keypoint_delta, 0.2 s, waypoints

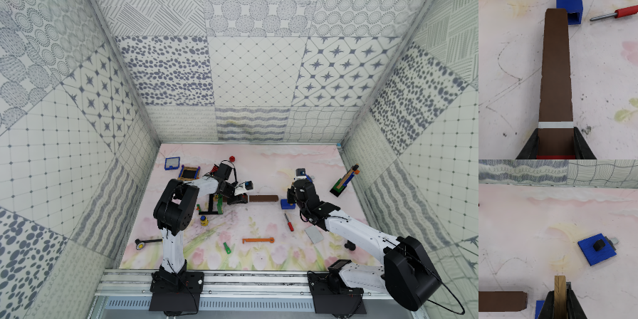R 249 760 444, -1 58 82, 100 -2 3, 11. L 29 867 443, 72 70 0, 2 -2 -100, 30. Camera 906, 0 78 62, 100 0 0

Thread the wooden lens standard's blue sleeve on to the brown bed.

R498487507507485509486487508 L500500500499501530501500470
